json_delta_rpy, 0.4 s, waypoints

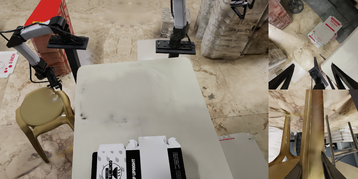R 106 -435 351, 62 43 -65, -53 85 6, 34. L 113 562 1055, 28 40 -87, 82 -57 1, 92. Camera 957 133 1597, -59 -3 -80, -6 100 1

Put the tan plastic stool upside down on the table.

{"right": {"position": {"x": 35.3, "y": 10.5, "z": 93.9}, "rotation": {"roll": -13.7, "pitch": 20.9, "yaw": 1.0}, "grip": 0.00}, "left": {"position": {"x": 0.0, "y": -0.1, "z": 0.0}}}
